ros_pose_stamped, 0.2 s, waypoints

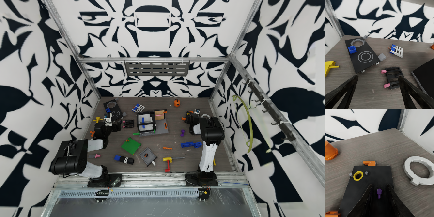R 475 -339 23, 81 -26 -52, -34 -94 -5, 32. L 385 310 107, 92 -10 -38, -7 -99 7, 91. Camera -129 -46 891, 63 -2 -77, -1 -100 1
right_pose: {position: {x: 0.4750, y: -0.3387, z: 0.0233}, orientation: {x: 0.856, y: -0.163, z: 0.487, w: 0.061}}
right_gripper: {position: 0.0317}
left_pose: {position: {x: 0.3852, y: 0.3103, z: 0.1067}, orientation: {x: 0.830, y: -0.010, z: 0.556, w: 0.050}}
left_gripper: {position: 0.0908}

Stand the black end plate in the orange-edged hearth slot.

right_pose: {position: {x: 0.4750, y: -0.3384, z: 0.0234}, orientation: {x: 0.855, y: -0.163, z: 0.489, w: 0.062}}
right_gripper: {position: 0.0000}
